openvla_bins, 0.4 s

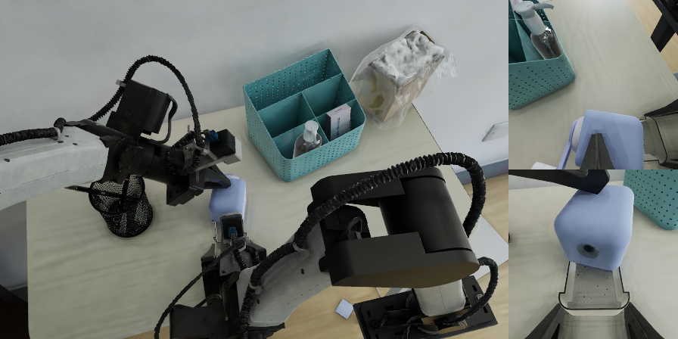R -38 133 764, -15 -47 87, 99 -12 10, 55. L -52 22 751, 76 27 59, 7 87 -49, 0. Camera 739, 1 -53 -85

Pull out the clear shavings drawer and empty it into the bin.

128 126 128 129 128 129 137 128 127 128 129 129 128 0
